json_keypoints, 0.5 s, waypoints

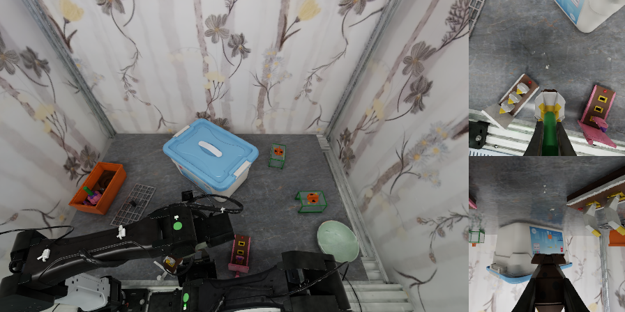R 121 45 125, 83 12 -54, -14 99 0, 28. L 153 49 192, 41 7 -91, 18 -98 0, 14. Camera -57 -60 803, 63 -1 -77, 0 -100 1
{"right": {"points": [21.6, 30.8, 190.9, 124.6, 21.8, 125.4, 117.7, 69.1, 125.5]}, "left": {"points": [103.6, 40.3, 301.2, 155.9, 32.6, 192.1, 149.9, 65.9, 192.1]}}

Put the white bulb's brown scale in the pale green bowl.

{"right": {"points": [9.4, 27.4, 204.7, 112.7, 20.2, 140.1, 106.3, 64.1, 140.2]}, "left": {"points": [104.3, 39.8, 301.4, 155.3, 38.8, 192.3, 151.7, 58.5, 192.3]}}
